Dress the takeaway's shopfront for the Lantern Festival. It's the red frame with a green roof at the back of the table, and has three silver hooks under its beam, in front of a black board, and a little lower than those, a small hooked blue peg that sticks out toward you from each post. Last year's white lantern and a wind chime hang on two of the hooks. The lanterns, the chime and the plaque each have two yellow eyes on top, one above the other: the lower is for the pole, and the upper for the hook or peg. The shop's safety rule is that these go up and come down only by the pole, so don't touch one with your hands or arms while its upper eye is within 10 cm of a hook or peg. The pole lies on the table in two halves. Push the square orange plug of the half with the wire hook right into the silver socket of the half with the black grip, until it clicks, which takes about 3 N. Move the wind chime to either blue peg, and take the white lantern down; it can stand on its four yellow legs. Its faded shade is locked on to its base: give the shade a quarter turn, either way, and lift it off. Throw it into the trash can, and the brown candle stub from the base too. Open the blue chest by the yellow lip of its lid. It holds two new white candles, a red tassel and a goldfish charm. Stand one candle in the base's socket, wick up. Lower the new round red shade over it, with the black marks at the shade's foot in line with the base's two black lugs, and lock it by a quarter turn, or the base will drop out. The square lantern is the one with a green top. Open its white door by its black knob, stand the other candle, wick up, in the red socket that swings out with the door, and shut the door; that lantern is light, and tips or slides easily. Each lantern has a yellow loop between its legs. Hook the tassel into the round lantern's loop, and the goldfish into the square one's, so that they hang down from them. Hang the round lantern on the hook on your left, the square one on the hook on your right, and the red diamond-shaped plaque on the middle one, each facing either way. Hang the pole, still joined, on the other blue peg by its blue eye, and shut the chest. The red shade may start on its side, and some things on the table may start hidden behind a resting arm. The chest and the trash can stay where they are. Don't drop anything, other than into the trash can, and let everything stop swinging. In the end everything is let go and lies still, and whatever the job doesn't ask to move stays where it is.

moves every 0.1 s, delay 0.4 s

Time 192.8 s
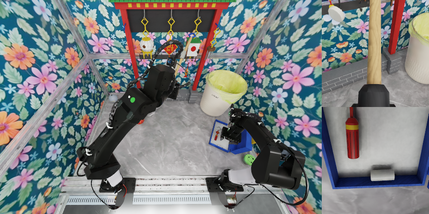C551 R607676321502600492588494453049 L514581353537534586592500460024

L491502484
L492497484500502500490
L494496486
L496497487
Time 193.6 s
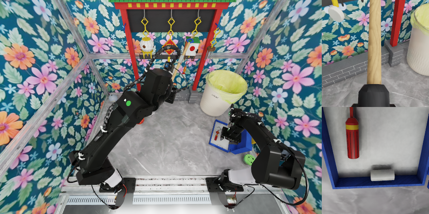C551 R607676321502600492588494453049 L511584350536538585592502460024

L498496492
L500496494
L501498494
L501497495
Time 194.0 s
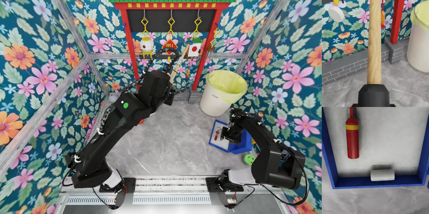C551 R607676321502600492588494453049 L509584348537539585591502459024

L501497495
L500497495
L499497496
L499498497
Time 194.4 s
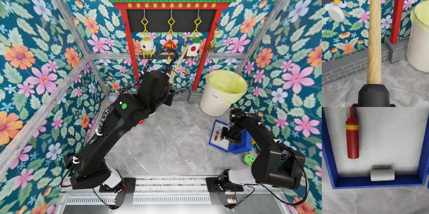C551 R607676321502600492588494453049 L509584347537539584591502459024

hold
L501502501
L502503502
L502502502
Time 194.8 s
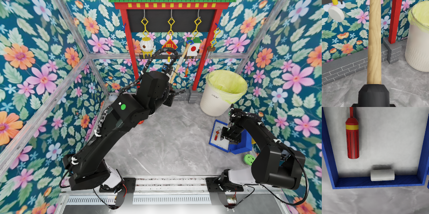C551 R607676321502600492588494453049 L509583346538538584591502458024

L502501501
L502501501
L502501501
L501501502
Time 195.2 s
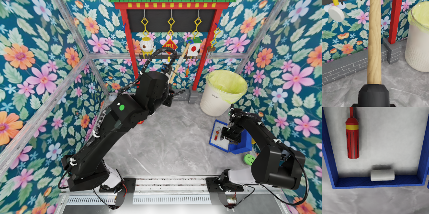C551 R607676321502600492588494453049 L509583345538538584591502458024

L501501502
L501501501
L501501502
R501508504501500500500 L497502495
R502516509503500500500 L492502488499499500490
R502528508502501501500 L483501472500500500490
R501538504499501502500 L471493458501501498490
R500540497495501503500 L452484458504498494490
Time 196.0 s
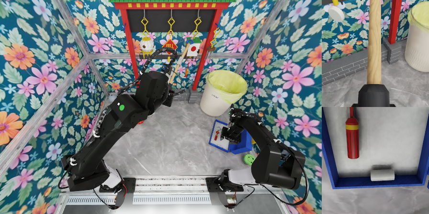C551 R607676321502600493588494453049 L509583345538538584591502458024

R499536493494501503500 L439477465506495491490
R499524494495501502500 L428488475508487491490
R499515496497500502500 L424499483508480492490
R498514498498499501500 L428512489506477494490
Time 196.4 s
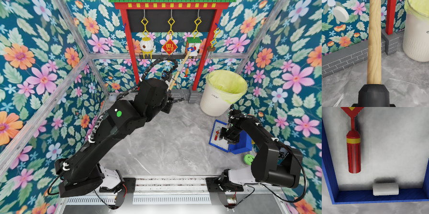C551 R607682323502600495588496453049 L507586338540541582589503455024

R497517498499499501500 L433513494506476494490
R496521495 L452509509504479496490
R496523493497499501500 L468505521502481499490
R495522491496499501500 L485497527501486500490
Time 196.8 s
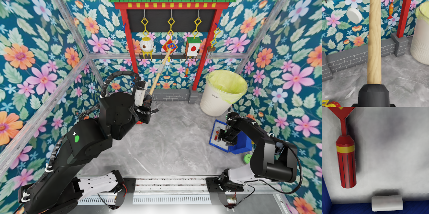C551 R608687323501600493588496452049 L485585327534533588593499464024

R495521489495499501500 L497499529499490501490
R496517490496499501500 L500496518500494500490
R496513492496499501500 L497491507502496498490
R497511494496499501500 L493486498504497496490
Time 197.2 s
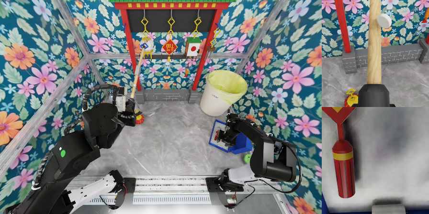C551 R608691322501600494588496452049 L470588328516530594599498484024

R497509494496499501500 L491484496505497496490
R497509493496499501500 L491486497504497496490
R497508494496499501500 L492487497504498497490
R497508494497499501500 L493488498504498497490
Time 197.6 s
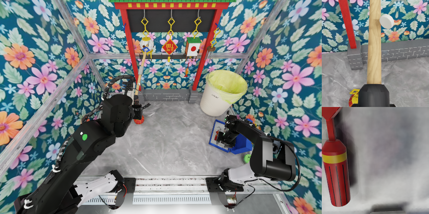C551 R607693321501600494588496452049 L472592336510536593599502489024

R497506495 L495492499503498498490
R498502497 L497496500
hold
L501501501
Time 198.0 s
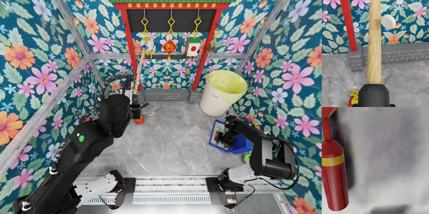C551 R607695321500600492588496452049 L471590335510534594599500489024

L501502501
L501502501
L501502501
L501502501
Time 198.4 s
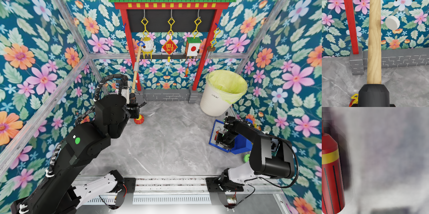C551 R607696320500600490588495453049 L470588335509531595600499491024

L501502501
L501502501
R500500500500500500495
R500500500500500500495
R500500500500500500492
R500500500500500500492
R500500500500501500495
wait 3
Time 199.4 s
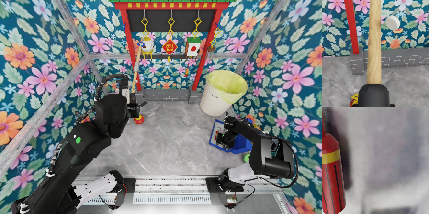C551 R607696320500600490588496453041 L470588335509531595600499491024

hold
R500500500500500500495
R500500500500500500495
R500500500500500500495
R500500500500500500506
hold
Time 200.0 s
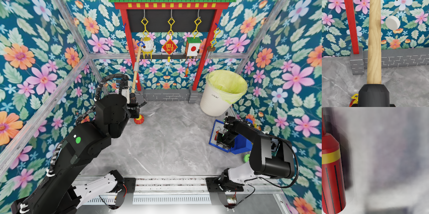C551 R607696320500600490588496453038 L470588335508531595600499491024

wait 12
L503499504
L505499508499500501490
L507498512
L507494514499499500490
L505489513
L504486512501498499490
L503485511
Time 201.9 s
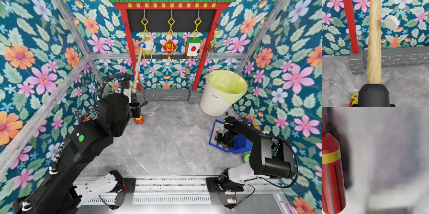C551 R607696320500600490588496453037 L471590337508533594600500491024

L504483510502498499490
L502483509503498499490
L502483507503498498490
L500481506503498498490
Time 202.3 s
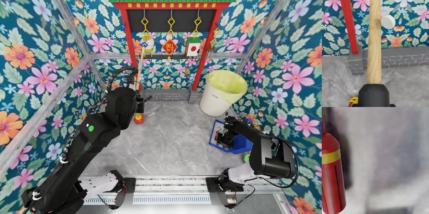C551 R607696320500600490588496453037 L473589342507534594600500493024

L500479505504498498490
L498483502503499498490
L496490499
L496492498
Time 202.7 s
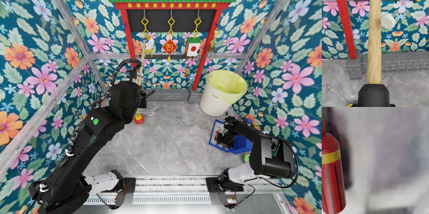C551 R607696320500600490588496453037 L476586346506533594600500493024

L497493498
L498493498
L498493498
L498494498
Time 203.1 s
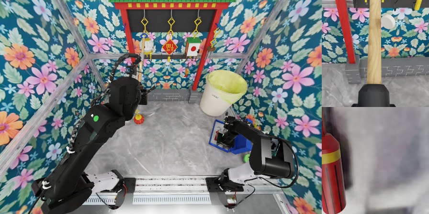C551 R607696320500600490588496453037 L476583347506531595600498494024

L498496498
L499497499
L499497500
L499497500
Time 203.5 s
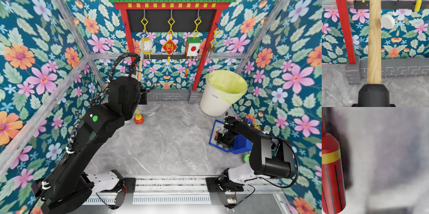C551 R607696320500600490588496453037 L476582347506531595600498494024

L499498500
hold
hold
hold
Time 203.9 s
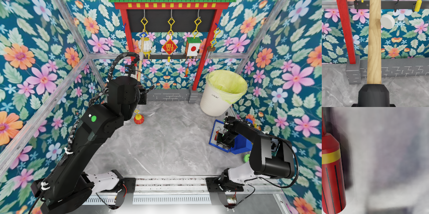C551 R607696320500600490588496453037 L475582347506531595600498494024

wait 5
R501491497498500500500 L503496499
R501483494496501501500 L506494498502501499490
R502471497496498501500 L504491494503502498490
R503463499497496501500 L501489490503502498490
R496463501500482501500 L498490483504503498490
R489465499502469501500 L496491476504504498490
R480473495503457501500 L493495471503504498490
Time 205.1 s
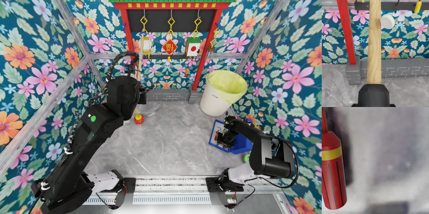C551 R607694320499599489588495453037 L476581347506530595600498494024

R475478494504451501500 L492499470503504498490
R473485495505449501500 L496508473501504499490
R473490494505449501500 L500516476500504500490
R470497492505449500500 L508523479499504501490
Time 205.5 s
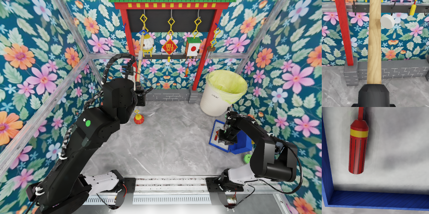C551 R605684321500600490595497468037 L475579342510528596600496491024

R468501492506449500500 L513528481498504501490
R466505495508449500500 L518534480497505501490
R465507498510449500500 L520538479496505500490
R463510500511449500500 L521542476496505500490
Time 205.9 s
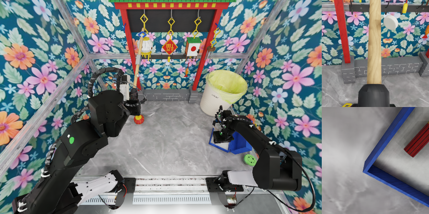C551 R594680321501600496598500518037 L473581333515526595599495486024

R462511501512450501500 L522543474496505500490
R462513501512452501500 L522543473497505500490
R462513500511454501500 L521543474497505500490
R469512501508463501500 L521543474496505500490
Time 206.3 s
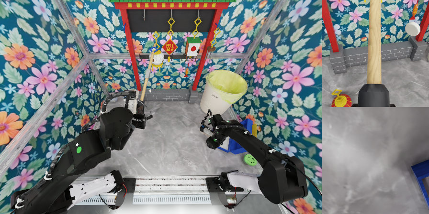C551 R582682316500600501576499565037 L480593325524530592597497476024

R477511502506472501500 L521543475496505500490
R486511503504481500500 L521542475496505501490
R490513501501486499500 L520543475497505501490
R493514501499490498500 L517538478498505502490
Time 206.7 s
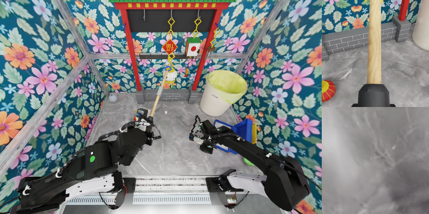C551 R569687313497600507536495593037 L490608315534536587594498465024

R495514502499493498500 L515534481498504502490
R497515502498496497500 L510527486499502502490
R499515501497498497500 L509523488500501502490
R500516501496498497500 L504518492501500503490
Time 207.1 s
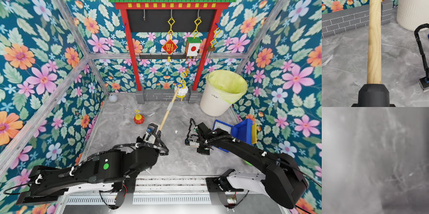C551 R564690313495600508517493598037 L498623306543541580589498454024

R501514501496499497500 L501514496501499503490
R501509501 L497509500502497503490
R500504502 L496506501502497503490
R500501503 L496506501502497503490
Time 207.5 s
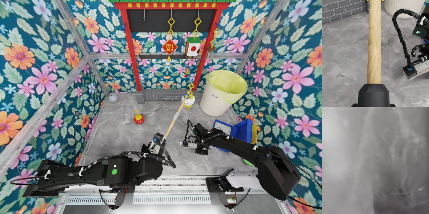C551 R563694312497600503514497599037 L503631300548544576585497448024

R500501503 L495506501502497503490
R500501503 L495506501502497504490
R500501503 L495506501502497504490
R500501503 L495505502502498504490
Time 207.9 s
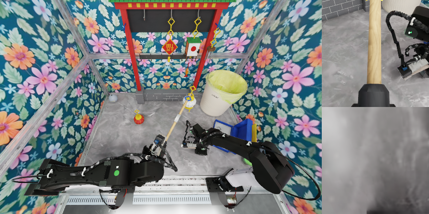C551 R564697312499600500513500599037 L504632299548545575585497447024

R499501502 L495505502502498503490
R499501502 L496503501501499503490
R499501502 L497501501
R500501503
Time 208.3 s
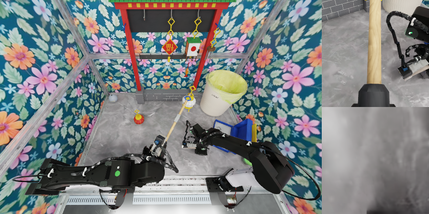C551 R564697312499600500513500599037 L504633299547544576586497448024

R500501502
R499501502
R499501502
R499501502 L501498500
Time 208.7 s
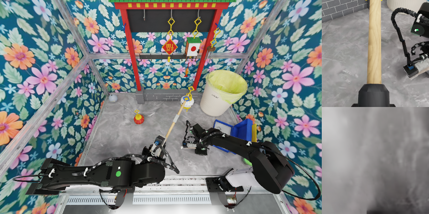C551 R564697312499600500513500599037 L503634299545545577586500450024

R500501502 L501498500
R499501502 L501498500
R499501502 L501498499
R499501502 L501498499
R499501502 L501498500
R500501502501500500514 L501498500
R499501502 L501498500
L501498499
R501498498500500500491
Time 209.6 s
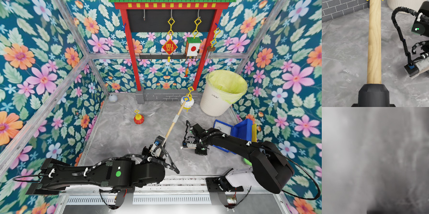C551 R564697312500600500512500599037 L503634299545545577586501450024

R502498497499500500490
R502498497499500500494
R502498497
R501498496
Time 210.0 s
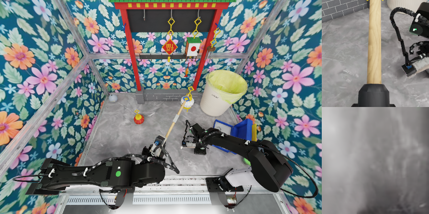C551 R563698314499600502512498599048 L503634299545545577586501450024

R501498497
R501499498500500500511
R501499498500500500511
R500500499500500500506
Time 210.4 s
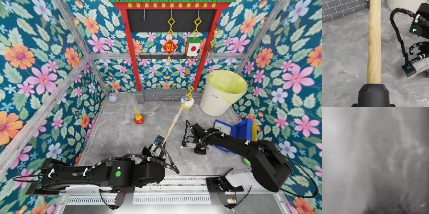C551 R563698313499600502512498599041 L503634299545545577586500450024

hold
hold
hold
hold
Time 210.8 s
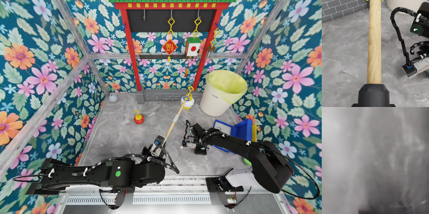C551 R563697313499600502512498599051 L503634299545545577586500450024

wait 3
R503491495498500499500
R506482490495500497500
R508467493497502497500
R506454501500504498500
R512449517507511499500 L503501500500500498490
R521449527512518498500 L505502499500501497490
R532447536516526497494 L509507498499502495490
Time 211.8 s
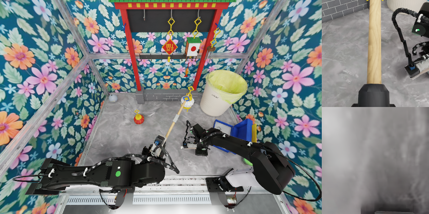C551 R565695311501600499512501599051 L503634299545545577586500450024

R537444541519530496495 L513514498499502494490
R539439546522532497494 L516525497498503494490
R540438547523533497500 L519533496498504493490
R541437547523533497494 L521540495497505493490
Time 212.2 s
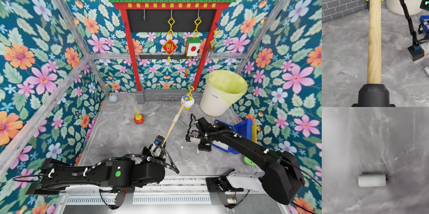C551 R568680317500600507522493597050 L504633299546544577586499449024

R541437547523533497500 L523544494497505493490
R541437547523534497494 L520544496498504495490
R542439547523534497500 L517543498498503497490
R542441547522535498495 L512537499498502499490
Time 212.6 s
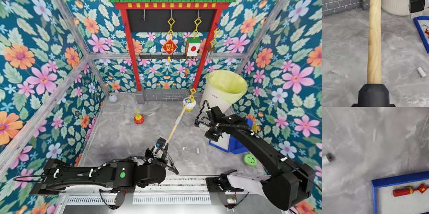C551 R579662330507596526551474582043 L507640299550543576585494448024

R543440546523535498500 L509532499499502500490
R541442545522532498495 L505531499499502502490
R538445542521530498500 L502532500499501504490
R529458533516522498500 L500532500499501506490
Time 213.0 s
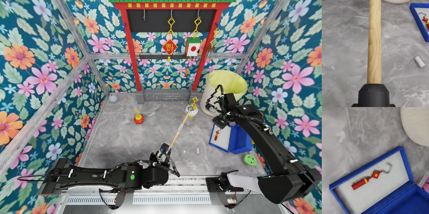C551 R591643344520588544572457554036 L512655297552544573583492445024

R521469526513516499500 L499531501500500508490
R513483515508510499500 L497526501500500507490
R509489510506507499500 L496521501500500505490
R507492508504505499500 L495515501500500503490
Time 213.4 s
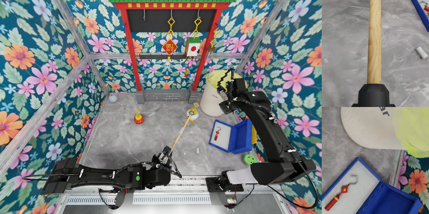C551 R602626358535578552583448521031 L514663297552547571583494444024

R507492508504504499500 L496512501
R506492508504504499500 L496511501
R506492508505503499500 L496511501
R505493507504503499500 L495511501
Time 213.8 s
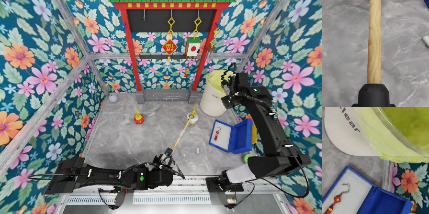C551 R604622361539575553584447512031 L514668297549550571583498444024

R504495506504502499500 L495511501
R502495506503501500500 L496509501
R500497504 L498505501
R500498503
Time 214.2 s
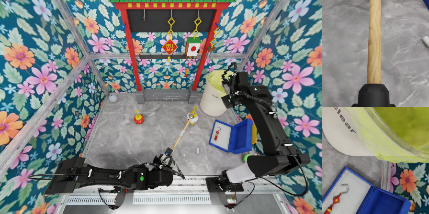C551 R605621361541574553584447510031 L514669297550550571583498444024

hold
hold
hold
hold
